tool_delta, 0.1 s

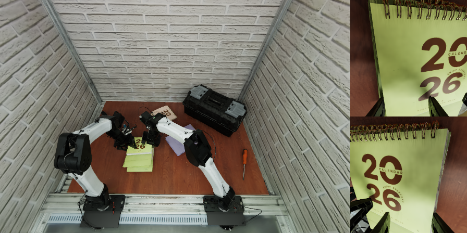R -157 792 420, -36 92 -13, 93 36 -3, 53. L -262 804 411, 37 92 -12, 93 -35 12, 54. Camera 876, 1 77 63, 100 -1 0

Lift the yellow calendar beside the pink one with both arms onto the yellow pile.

R499498514504497500499 L502503501495499503501
